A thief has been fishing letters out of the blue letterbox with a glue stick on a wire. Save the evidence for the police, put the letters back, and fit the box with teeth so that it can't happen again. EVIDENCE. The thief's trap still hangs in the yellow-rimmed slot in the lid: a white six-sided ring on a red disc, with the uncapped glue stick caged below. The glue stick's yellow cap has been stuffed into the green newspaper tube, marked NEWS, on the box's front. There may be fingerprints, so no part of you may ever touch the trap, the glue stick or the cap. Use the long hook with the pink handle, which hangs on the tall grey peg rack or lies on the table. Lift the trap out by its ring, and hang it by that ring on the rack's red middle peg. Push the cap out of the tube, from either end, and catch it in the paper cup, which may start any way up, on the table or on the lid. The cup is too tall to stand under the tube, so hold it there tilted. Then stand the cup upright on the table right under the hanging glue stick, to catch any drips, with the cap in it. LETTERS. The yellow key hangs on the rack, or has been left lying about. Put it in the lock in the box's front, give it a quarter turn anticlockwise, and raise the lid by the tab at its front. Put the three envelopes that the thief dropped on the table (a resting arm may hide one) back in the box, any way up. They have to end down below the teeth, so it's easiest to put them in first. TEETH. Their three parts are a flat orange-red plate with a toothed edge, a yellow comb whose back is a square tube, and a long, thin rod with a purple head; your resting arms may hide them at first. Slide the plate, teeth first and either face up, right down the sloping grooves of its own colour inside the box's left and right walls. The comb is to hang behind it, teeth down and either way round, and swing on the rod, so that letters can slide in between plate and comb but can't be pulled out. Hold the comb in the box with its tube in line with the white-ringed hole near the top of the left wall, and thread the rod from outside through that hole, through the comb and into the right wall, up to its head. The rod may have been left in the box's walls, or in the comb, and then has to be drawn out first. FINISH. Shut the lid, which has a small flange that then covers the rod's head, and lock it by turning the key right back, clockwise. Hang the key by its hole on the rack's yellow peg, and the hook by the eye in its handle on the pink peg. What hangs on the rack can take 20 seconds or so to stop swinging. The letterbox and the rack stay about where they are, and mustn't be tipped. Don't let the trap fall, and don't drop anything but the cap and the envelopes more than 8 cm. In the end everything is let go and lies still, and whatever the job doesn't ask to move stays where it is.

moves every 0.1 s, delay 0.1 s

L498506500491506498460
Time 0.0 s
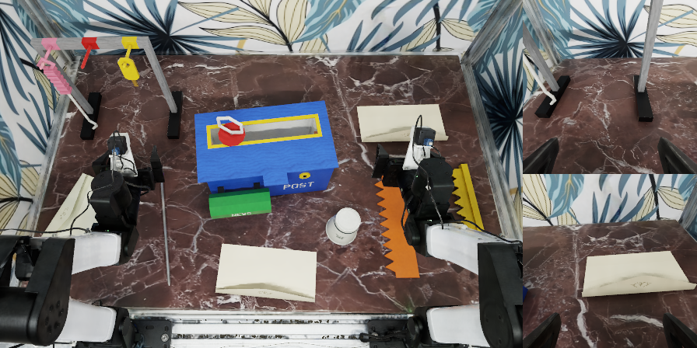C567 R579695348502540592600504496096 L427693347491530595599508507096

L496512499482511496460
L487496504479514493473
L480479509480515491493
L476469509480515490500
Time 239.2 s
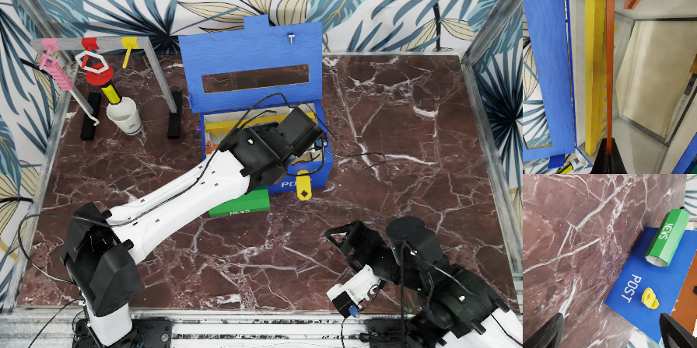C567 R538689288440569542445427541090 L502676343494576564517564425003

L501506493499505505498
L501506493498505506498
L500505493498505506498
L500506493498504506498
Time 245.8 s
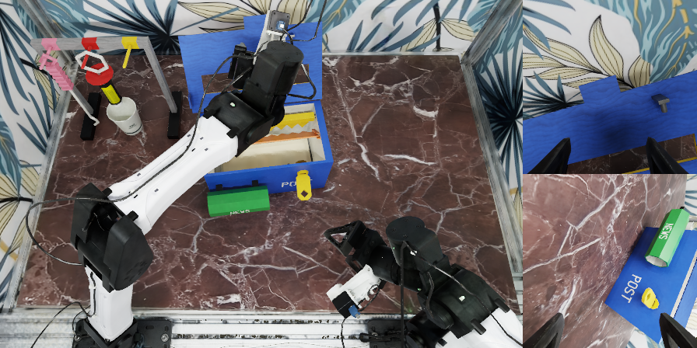C567 R538689288440569542445427541090 L500646380494532594598522498073

L495480518513491481500
L496482510509494488500
L496484505506496493500
L496487504505497495500
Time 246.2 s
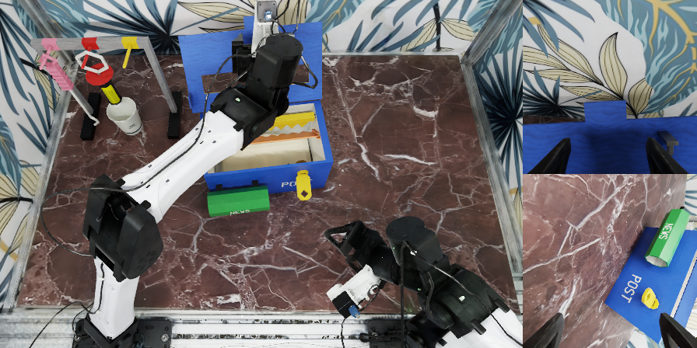C567 R538689288440569542445427541090 L500644385491524597600505508073

L497489504504498496500
L498492503503499497500
L498493503502499498500
L498495502
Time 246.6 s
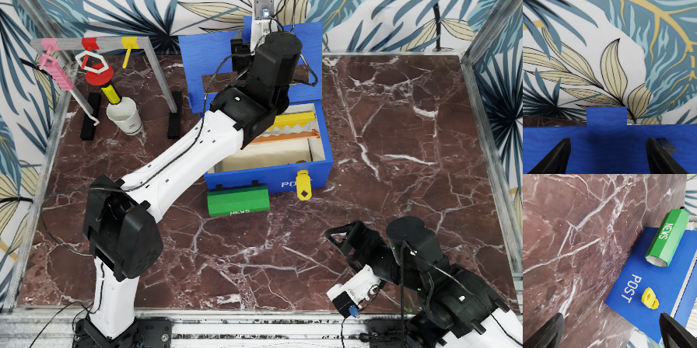C567 R538689288440569542445427541090 L500642385490522597600502510073

L498497501
hold
hold
hold
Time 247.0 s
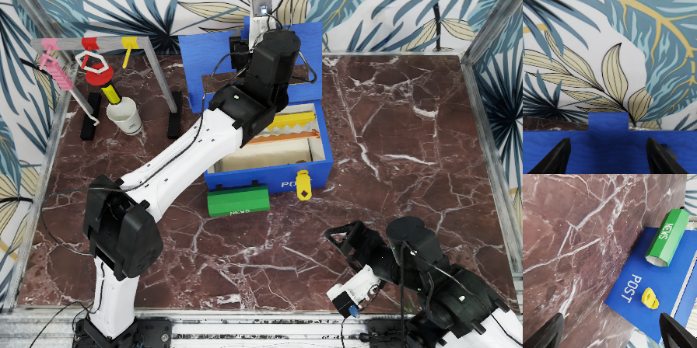C567 R538689288440569542445427541090 L499641386490521597599500510073

hold
L499505513
L498508526499501501500
L496509536
L495511536499501501500
L499510521498502502500
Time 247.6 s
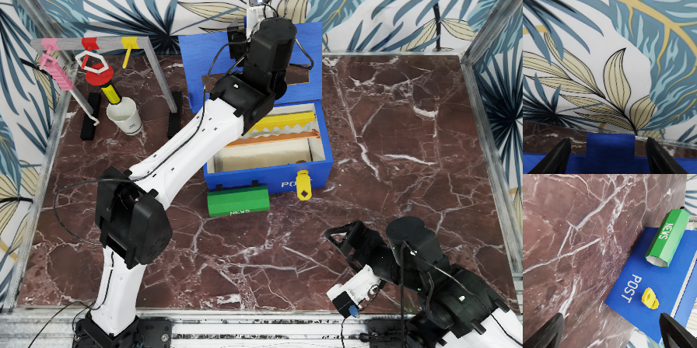C567 R538689288440569542445427541090 L497641394487519597599498513073

L505507508498504503500
L508504499497505503500
L509502498498504502500
L508501498498504502495
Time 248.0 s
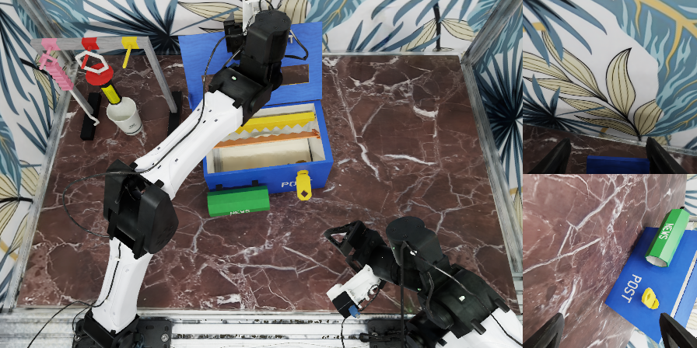C567 R538689288440569542445427541090 L495643399486519597599498514073

L508502498498504502495
L507502498498503502495
L505502498498502502495
L503501499499501501495
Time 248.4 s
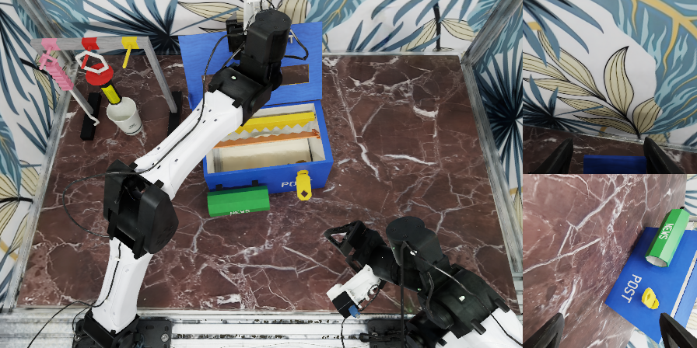C567 R538689288440569542445427541090 L496643399488520597599499512067

L501501500499501501495
L501502500500500500495
L501502500500500500495
L501501500500500500495
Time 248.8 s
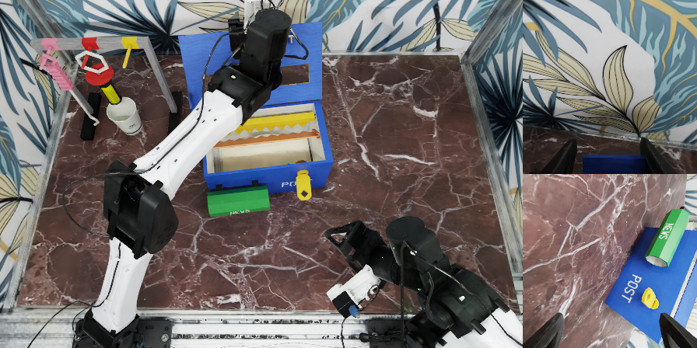C567 R538689288440569542445427541090 L496643398489521597599500511061

L500501500500500500495
L500501500500500500495
L500501500500500500495
L499501500500499500495
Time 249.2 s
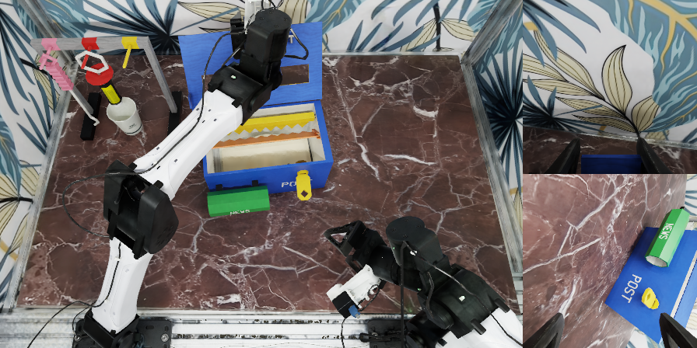C567 R538689288440569542445427541090 L497643398490521597599500511054

L498501500500499500495
L497501500500498500495
L497501501500498500495
L498501500500499500495
